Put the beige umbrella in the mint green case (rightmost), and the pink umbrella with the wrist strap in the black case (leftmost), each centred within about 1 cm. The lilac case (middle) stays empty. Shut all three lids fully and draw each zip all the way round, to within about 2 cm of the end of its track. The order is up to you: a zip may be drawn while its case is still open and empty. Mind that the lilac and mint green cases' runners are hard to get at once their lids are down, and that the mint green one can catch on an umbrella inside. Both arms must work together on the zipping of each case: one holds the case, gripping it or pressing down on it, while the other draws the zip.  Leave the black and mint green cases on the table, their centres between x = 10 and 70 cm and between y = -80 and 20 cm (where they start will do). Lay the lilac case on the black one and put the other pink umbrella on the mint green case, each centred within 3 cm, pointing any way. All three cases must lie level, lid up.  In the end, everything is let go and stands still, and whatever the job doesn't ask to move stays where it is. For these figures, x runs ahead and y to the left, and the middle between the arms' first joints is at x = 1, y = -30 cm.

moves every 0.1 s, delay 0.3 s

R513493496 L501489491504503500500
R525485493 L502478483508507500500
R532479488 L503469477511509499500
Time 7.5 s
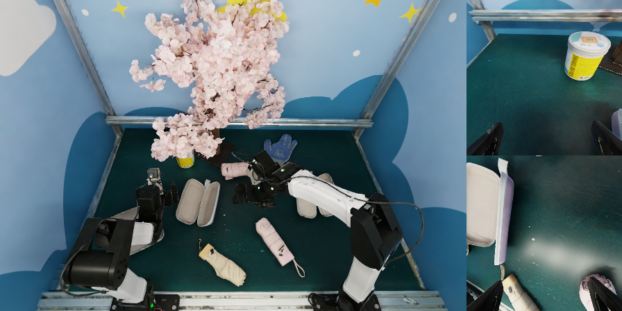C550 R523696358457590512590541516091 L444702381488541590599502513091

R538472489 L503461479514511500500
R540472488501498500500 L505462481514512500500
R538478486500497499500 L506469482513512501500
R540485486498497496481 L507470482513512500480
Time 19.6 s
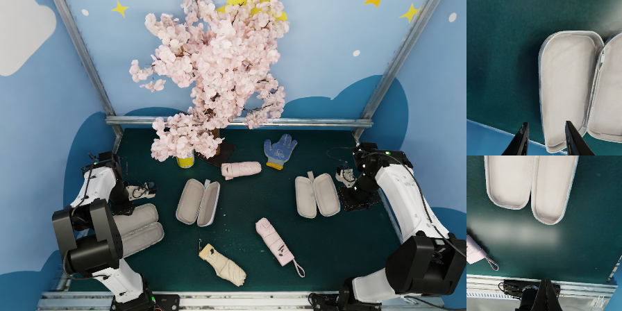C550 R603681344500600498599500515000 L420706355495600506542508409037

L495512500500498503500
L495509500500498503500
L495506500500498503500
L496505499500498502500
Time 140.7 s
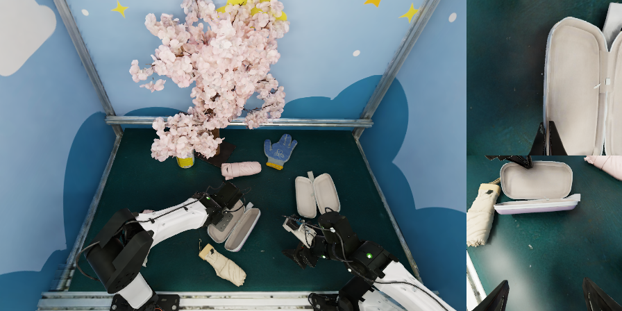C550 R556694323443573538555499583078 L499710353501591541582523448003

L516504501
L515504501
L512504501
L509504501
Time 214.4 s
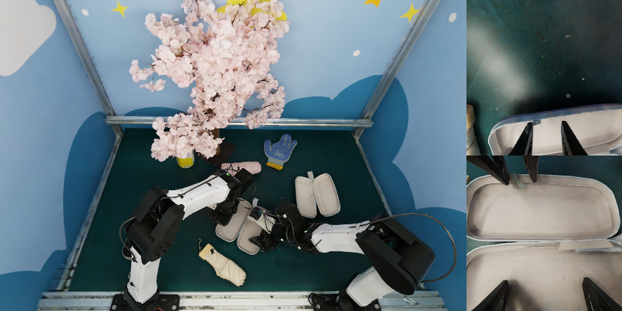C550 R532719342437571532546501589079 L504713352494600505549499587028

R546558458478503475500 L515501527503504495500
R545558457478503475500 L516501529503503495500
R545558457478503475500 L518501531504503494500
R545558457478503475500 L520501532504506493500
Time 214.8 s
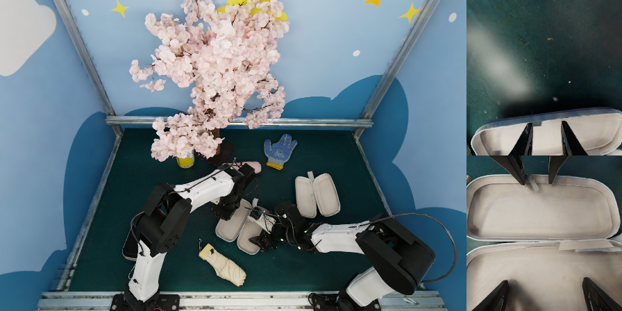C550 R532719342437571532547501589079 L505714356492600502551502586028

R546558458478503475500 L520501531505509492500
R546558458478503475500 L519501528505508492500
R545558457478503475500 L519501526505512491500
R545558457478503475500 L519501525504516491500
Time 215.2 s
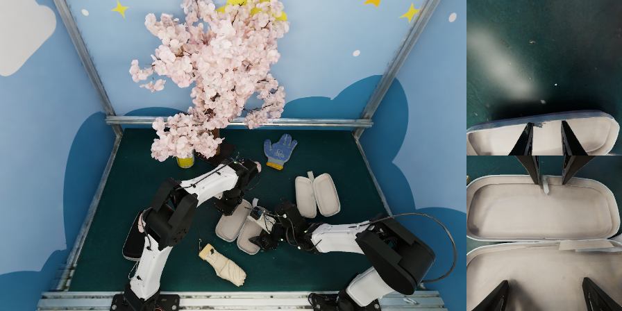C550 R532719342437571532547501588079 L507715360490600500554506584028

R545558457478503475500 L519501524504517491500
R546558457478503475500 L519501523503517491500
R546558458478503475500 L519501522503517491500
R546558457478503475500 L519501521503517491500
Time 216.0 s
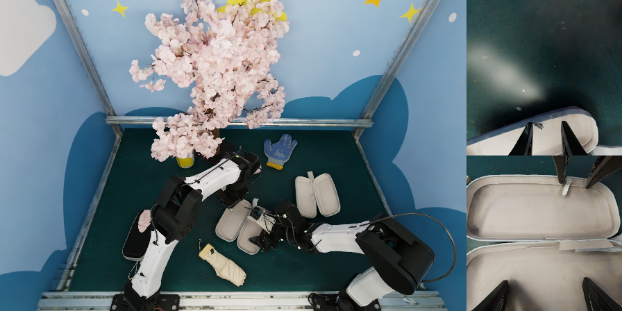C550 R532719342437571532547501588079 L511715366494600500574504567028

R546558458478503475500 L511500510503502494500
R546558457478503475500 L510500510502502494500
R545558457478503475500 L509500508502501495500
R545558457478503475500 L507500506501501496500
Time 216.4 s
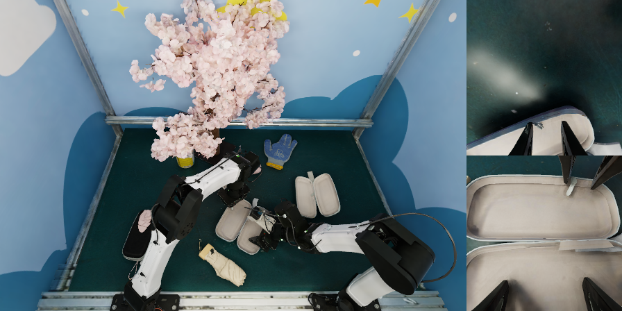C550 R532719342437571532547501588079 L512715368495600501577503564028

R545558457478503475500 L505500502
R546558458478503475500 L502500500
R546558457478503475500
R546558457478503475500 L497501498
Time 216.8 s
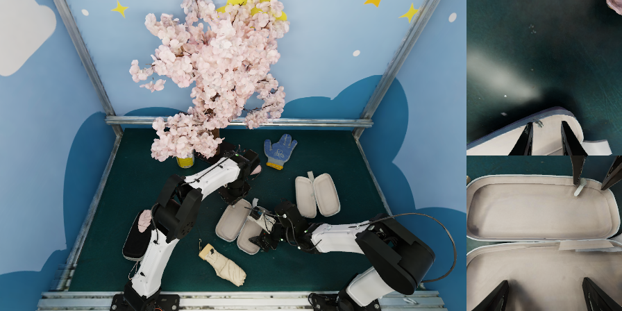C550 R532719342437571532547501588079 L514715370500600503578498563028

R545558457478502475500 L497501498
R545558457478503475500 L496501497
R545558457478502475500 L496501497
R545558457478502475500 L496501497
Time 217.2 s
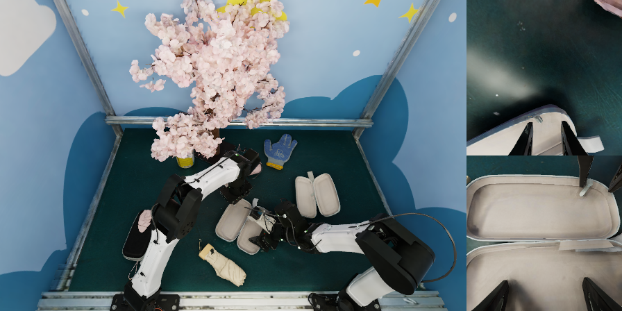C550 R532719342437571532547501588079 L516715371503600504578495563028

R545558457478503475500 L496501497
R545558457478502475500 L496501497
R545558457478502475500 L496501498
R545558457478503475500 L497501498
R545558457478502475500 L497501499
R545558457478502475500 L498501500
R545558457478503475500
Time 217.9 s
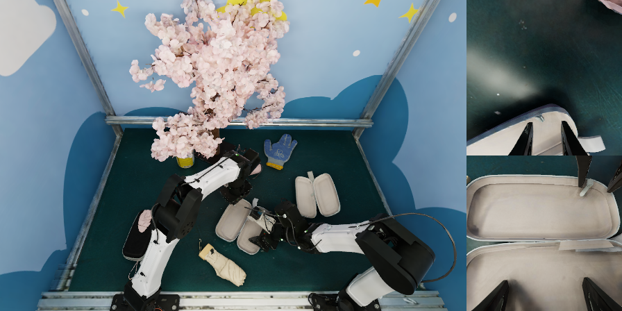C550 R532719342437571532547501588079 L516715370502600503578496563028

R545558457478502475500
R545558457478502475500
R545558457478503475500
R545558457478502475500
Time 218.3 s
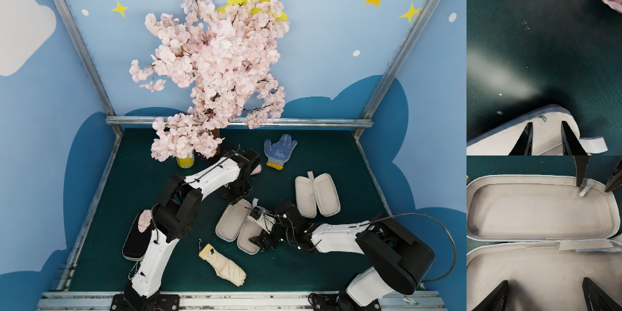C550 R532719342437571532547501588079 L515715370502600503578497563028

R545558457478503475500 L503501503502506498500
R546558457478503475500 L505501506503512496500
R545558457478502475500 L508501508504519495500
R545558457478503475500 L510500509504524494500
R545558457478502475500 L511499509504527493500
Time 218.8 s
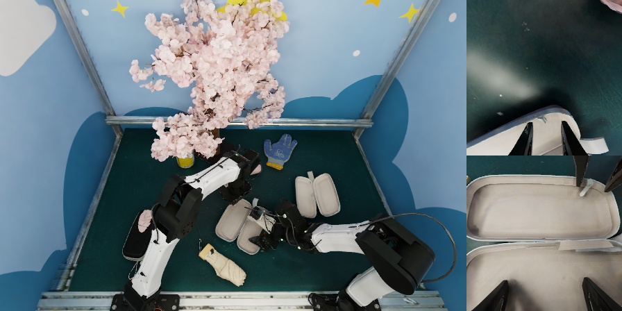C550 R532719342437571532547501588079 L515715370501600503579497561028

R545558457478503475500 L512499509504528492500
R546558457478503475500 L514500508505529492500
R545558457478502475500 L515500508506530492500
R546558457478503475500 L517499507506530491500
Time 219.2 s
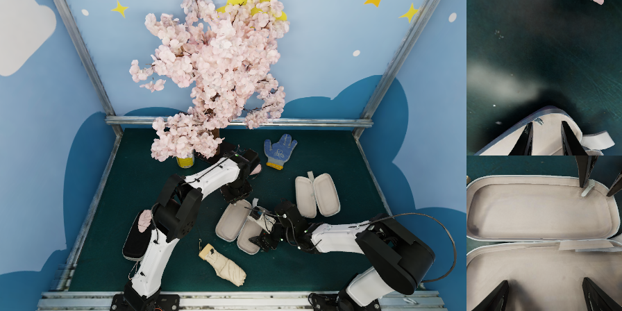C550 R532719342437571532547501588079 L516716371504600504590495543028

R545558457478502475500 L517498506506530491500
R545558457478502475500 L518497506507530491500
R545558457478502475500 L519496505506530490500
R545558456478502475500 L519495503506531490500
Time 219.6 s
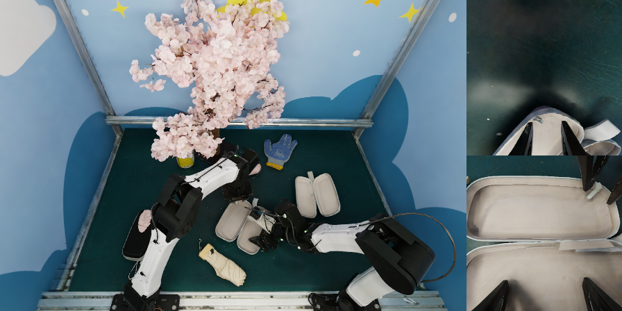C550 R532719342437571532547501588079 L518717371509600503598491517028

R545558457478502475500 L519495501506531489500
R545558457478502475500 L519496499505531489500
R545558457478502475500 L519495498505531489500
R545558456478502475500 L519493498505531488493
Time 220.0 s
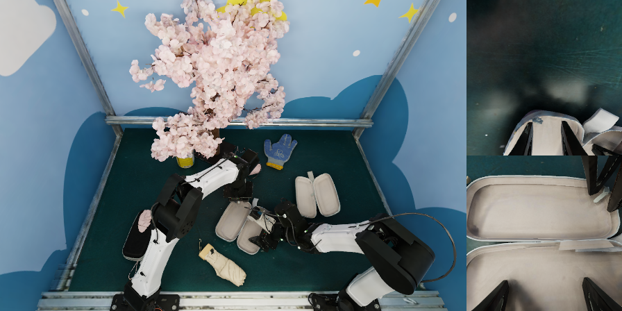C550 R532719342437571532547501588079 L521718371513599503598487486028

R545558456478503475500 L519493498505531487493
R545558457478502475500 L520493498505531486494
R546558457478503475500 L521493497505531485500
R546558457478503475500 L521493497505531485495
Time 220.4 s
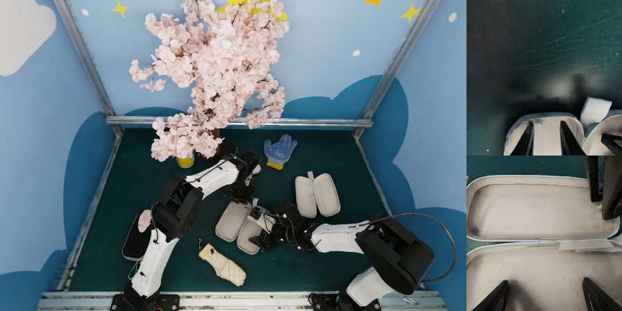C550 R532719342437571532547501588079 L523718370517598500591484462024

R545558456478502475500 L521493497505531485500
R546558457478503475500 L521494495505531485495
R546558457478503475500 L521495494505531486500
R546558457478503475500 L520495492504529487500
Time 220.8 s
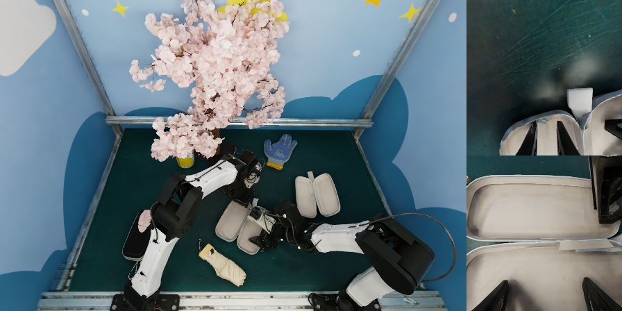C550 R532719342437571532547501588079 L524719369523597497576480439018

R545558456478502475500 L519495491503527488500
R546558456478502475500 L517495491502521489500
R545558457478503475500 L515494490501519490500
R545558456478502475500 L514494488500518491500
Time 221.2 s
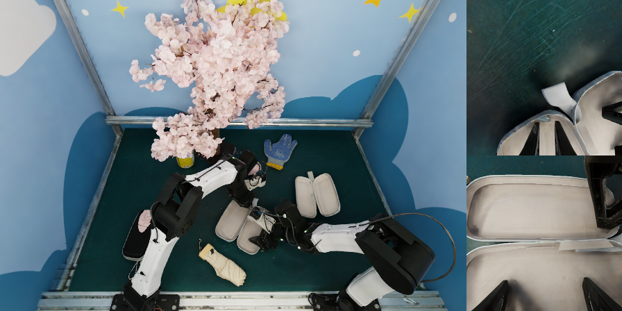C550 R532719342437571532547501588079 L526719367528596493556478420014

R546558456478502475500 L513494488499515492500
R546558457478503475500 L513494491499511492500
R545558456478502475500 L513494493498507492500
R545558456478502475500 L512494494498505493500
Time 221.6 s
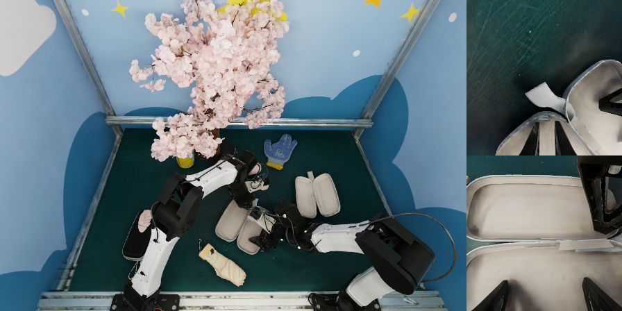C550 R532719342437571532547501588079 L527719366529595491542479412014

R546558457478503475500 L513494494498504493500
R546558457478503475500 L512494495498503493500
R546558457478503475500 L511494496498503494500
R545558456478502475500 L510494497499502494500
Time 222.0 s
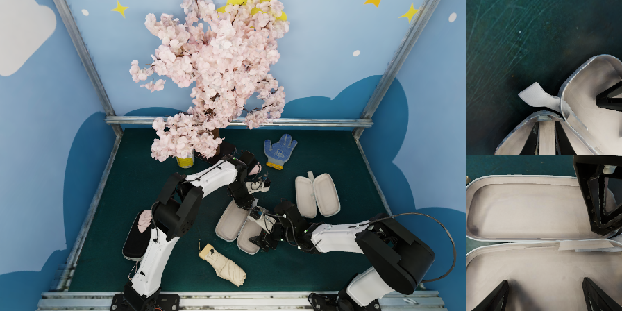C550 R532719342437571532547501588079 L527719365530595490537478410014

R545558456478502475500 L509495498500501495500
R545558457478502475500 L508495500501501496500
R546558457478503475500 L508495500500501496500
R546558457478503475500 L508495500501501496500
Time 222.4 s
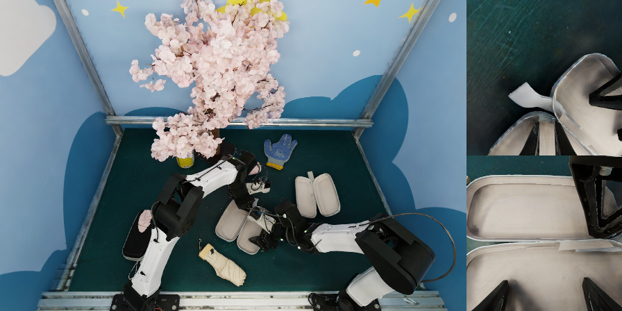C550 R532719342437571532547501588079 L528718364531594487535475410014

R545558457478502475500 L508495501501500496500
R545558457478502475500 L507496501501500497500
R545558456478502475500 L507496500501500497500
R545558456478502475500 L505497500
R545558457478502475500 L504497499
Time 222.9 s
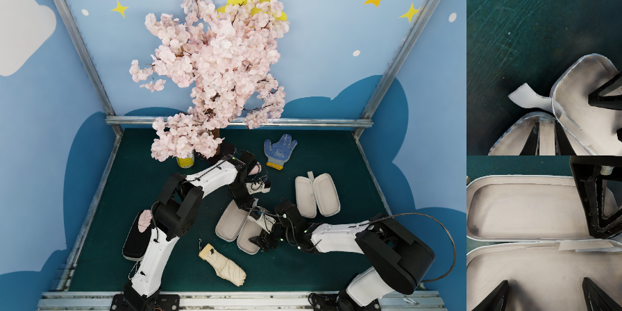C550 R532719342437571532547501588079 L528718364532594486535475410014

R546558457478503475500 L504497499
R545558457478503475500 L503497498
R545558456478502475500 L503497498
R546558457478503475500 L499497498
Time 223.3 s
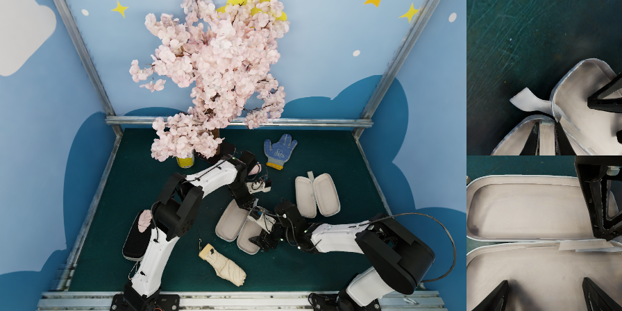C550 R532719342437571532547501588079 L529718364534593487534475410014

R546558457478503475500 L495497498
R546558457478503475500 L495492498
R545558457478502475500 L495487498
R545558456478502475500 L489486494496494497500
R545558456478502475500 L483485490493488495500
R545558457478502475500 L477486486490482494500
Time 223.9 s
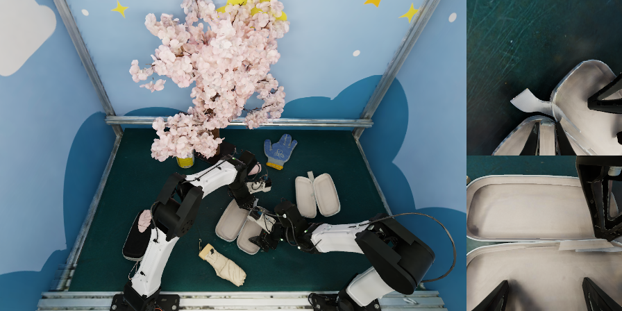C550 R532719342437571532547501588079 L529718364534593488534475409014

R546558457478503475500 L472486485487478494500
R545558456478503475500 L469489485486476495495
R545558456478502475500 L467493493488474497495
R546558457478503475500 L464496499489473498500
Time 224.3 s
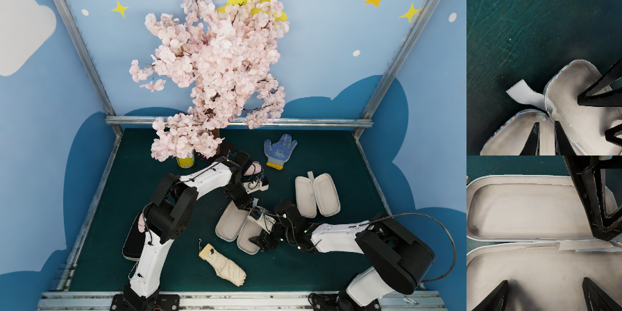C550 R532719342437571532547501588079 L528715361543589486539467414014

R546558457478503475500 L464497500490473498500
R546558457478503475500 L466500500490473498500
R546558457478503475500 L468503501490473498500
R546558457478503475500 L472507504492475499495
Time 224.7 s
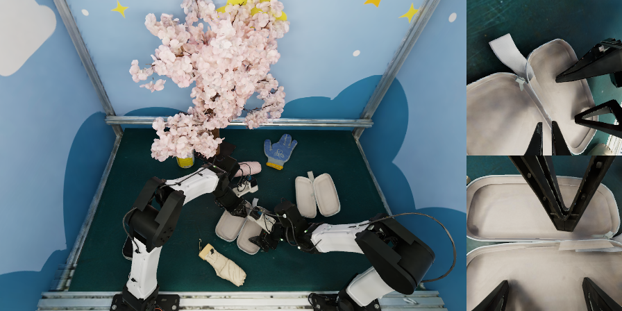C550 R532719342437571532547501588079 L523712353554582482551450430008

R545558456478502475500 L475511506493477500495
R545558457478502475500 L479516509496483502500
R545558456478502475500 L481519511499488504500
R545558456478502475500 L483516512501491506500
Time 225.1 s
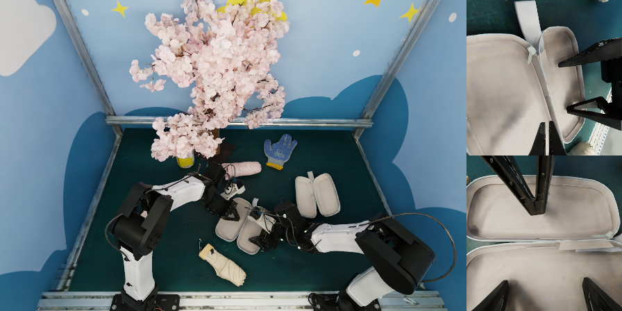C550 R532719342437571532547501588079 L517712350564575484560439448001

R545558457478503475500 L482519511501493507500
R546558457478503475500 L481522510501493508500
R546558457478503475500 L480525508500493508500
R546558457478503475500 L480527507499493509500
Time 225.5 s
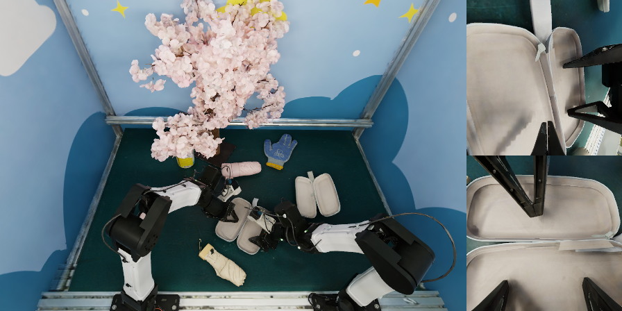C550 R532719342437571532547501588079 L517713350568573487560435454000

R545558457478502475500 L480528507498493509500
R546558456478502475500 L480528507498494509500
R545558456478503475500 L479526507499494509500
R545558457478503475500 L479524506499494509500
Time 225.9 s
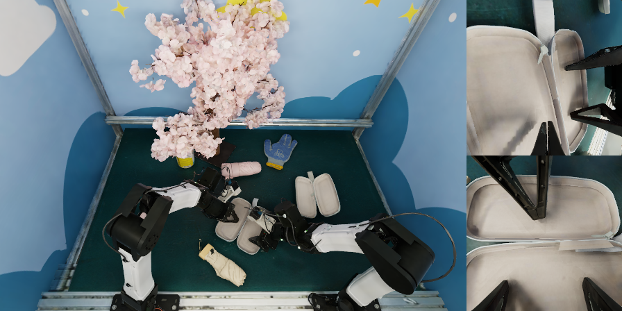C550 R532719342437571532547501588079 L517715350568572488560435453000

R546558457478503475500 L479521506499494509500
R546558457478503475500 L479521506498494510500
R546558457478503475500 L478521506498494510500
R546558457478503475500 L478521506498494510500
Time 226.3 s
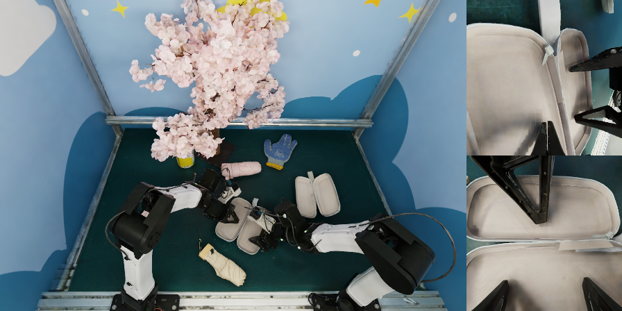C550 R532719342437571532547501588079 L517717350569571488559435453000

R546558457478503475500 L479520505499494511500
R546558456478502475500 L481520504499495511500
R545558457478502475500 L484519502499496511500
R545558456478502475500 L484519501500496511500
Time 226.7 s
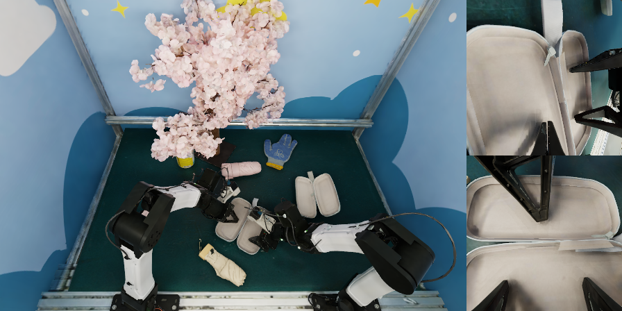C550 R532719342437571532547501588079 L517717351570570488559433454000

R545558456478503475500 L484518502500496511500
R524530478489502487500 L484518502500496511500
R502501500499501500500 L484518501500496511500
R502495500 L484518502500496511500
R504494497498501498500 L484518502500496511500
R505479497497501497500 L484518502500496511500
R504465498498501497500 L485518501500496511500
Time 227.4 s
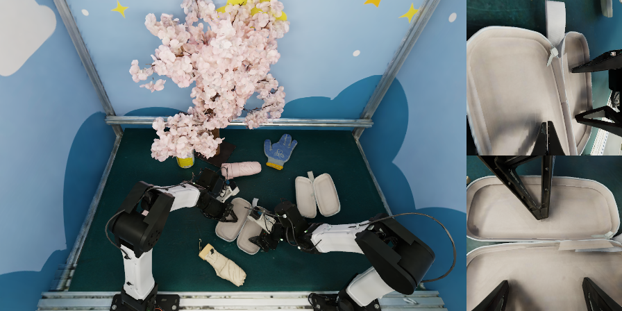C550 R532719342437571532547501588079 L516717352570570488559433455000

R515466495 L487516501500497510500
R525472492 L488514501500497509500
R530475492506499501500 L489514501500497509500
R532479489507497501500 L489514500500497509500
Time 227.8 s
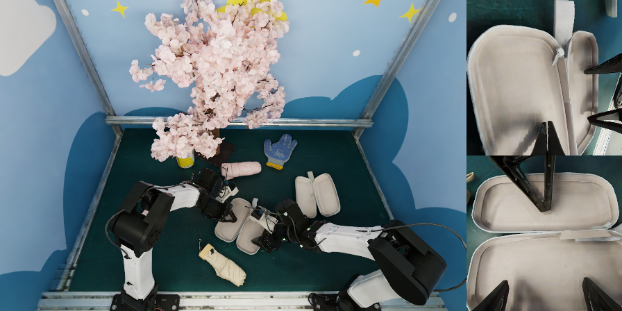C550 R535716339441576528547504588079 L515718352570571489560434455000

R517484495509495503500 L490513500500498508500
R504486503512493506500 L493510499499499507500
R490495511513493507500 L493510499499499507500
R482499519514494508500 L493510499499499507500
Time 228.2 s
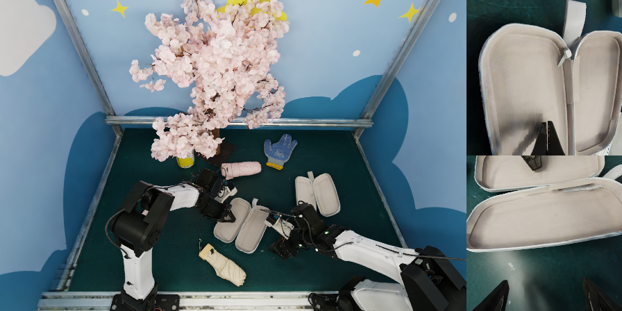C550 R550716332448581526553507585079 L514719352568573490562436456000

R470492529516494510500 L493510499499499507500
R467492529514496509500 L493510499500499507500
R467483526511497507500 L493510499499499507500
R469474522508498505500 L493510499499499507500
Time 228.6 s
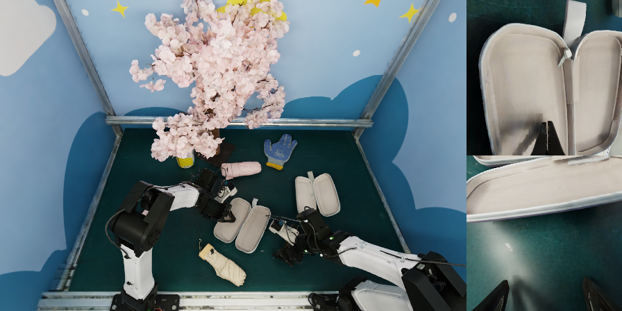C550 R552720330447581525550506586079 L514719352568573490562436456000

R500500500500500500500 L493510499500499507500
R500500500500500500500 L493510499500499507500
R505499497 L493510499499499507500
R502498498 L493510499499499507500
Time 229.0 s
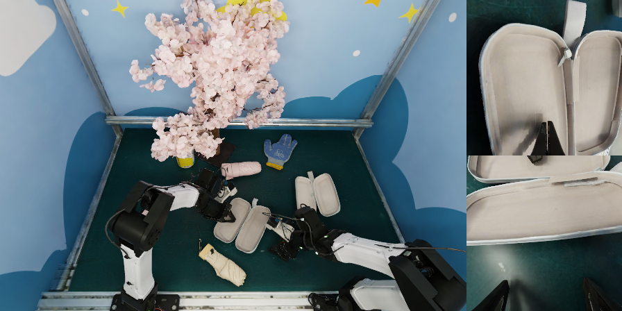C550 R548720334444579527549504587079 L514719352568573490562436456000

R501498499 L493510499499499507500
R500498499 L493510499500499507500
L493510499500499507500
R500498500 L493510499499499507500
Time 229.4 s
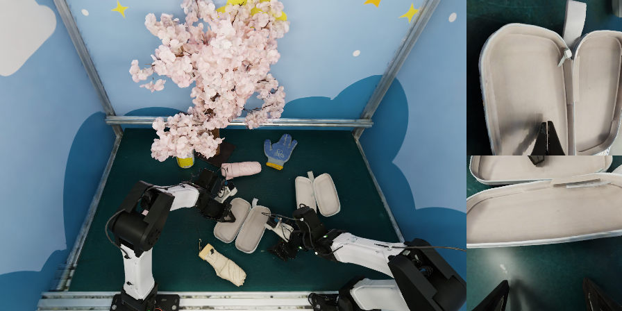C550 R548720333444578527549505587079 L514719352568573490562436456000

R500498500 L493510499499499507500
R500498500 L493510499500499507500
R498492503505498502500 L493510499500499507500
R496486506509497503500 L493510499499499507500
R488484510509496503500 L493510499499499507500
R479482516509497504500 L493510499499499507500
R473477520508497504500 L493510499499499507500
R469470523508498504500 L493510499499499507500
